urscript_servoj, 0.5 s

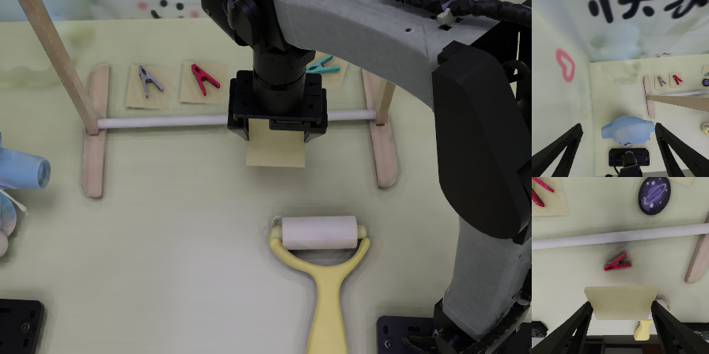R joints 42 107 83 -66 -2 42, 250 -76 94, -3 2 -100, 0 -100 -2, 75. L joints 12 76 99 -84 6 11, 274 351 322, 49 0 -87, -1 -100 -1, 93. Camera -100 -87 703, 43 3 -90, 5 -100 -1
servoj([0.7372, 1.8612, 1.4411, -1.1576, -0.0304, 0.7370]) # right
rq_move(50) # right
servoj([0.2164, 1.3295, 1.7221, -1.4582, 0.1066, 0.1960]) # left
rq_move(0) # left

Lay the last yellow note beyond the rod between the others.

servoj([0.6523, 2.0439, 1.6826, -1.2395, -0.0452, 1.1286]) # right
rq_move(61) # right
